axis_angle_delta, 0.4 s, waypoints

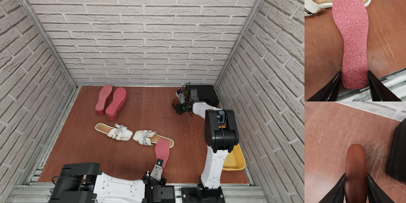R 511 -252 51, 57 23 -79, 38 -93 0, 43. L 79 -84 14, 49 -17 -85, -33 -94 0, 56. Camera -52 -57 802, 63 -1 -78, 0 -100 1

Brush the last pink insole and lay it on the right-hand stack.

right position: 0.0 0.0 0.0; gripper: 2.8
left position: 2.5 0.4 6.3; rotation: 0.81 0.58 0.02 1.6; gripper: 4.6
